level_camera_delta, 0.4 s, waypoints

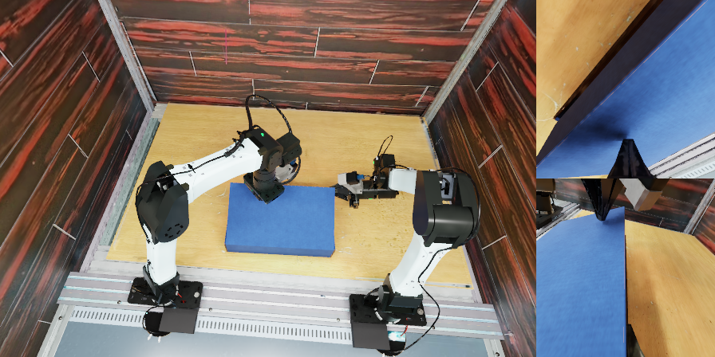R 193 771 461, -96 25 11, 5 -22 97, 2. L -7 740 420, -2 100 6, 64 6 -76, 0. Camera 883, 1 84 55, 100 -1 0

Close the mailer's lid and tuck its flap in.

R503522493462502502498 L502517507496497499500
